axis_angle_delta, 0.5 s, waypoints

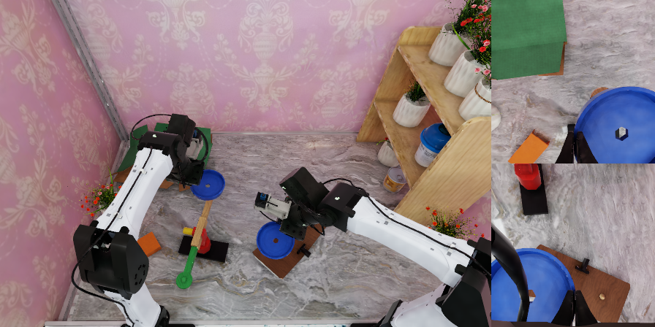R 251 -24 179, 29 38 -88, 93 -33 16, 4. L 375 228 204, 32 -7 -94, -24 -97 -1, 4. Camera -117 69 891, 62 0 -78, 0 -100 0

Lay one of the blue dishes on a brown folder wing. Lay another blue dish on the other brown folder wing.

right position: 2.6 -6.1 -2.4; rotation: -0.17 -0.84 0.52 5.5; gripper: 0.0
left position: -0.1 -0.2 0.1; rotation: -0.92 -0.18 -0.35 0.7; gripper: 0.0
